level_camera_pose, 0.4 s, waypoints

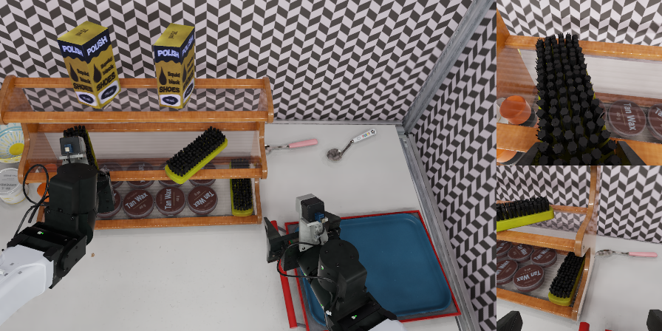R 141 710 363, -31 27 91, 95 0 33, 92. L -252 717 438, -18 49 85, 98 0 20, 54. Camera 895, 7 83 56, 100 -9 0
R535677341469527591595500533092 L437679359482549585598500520054

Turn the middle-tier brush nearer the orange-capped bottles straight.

R535677341469528591595500533092 L439679359497547588600500504050
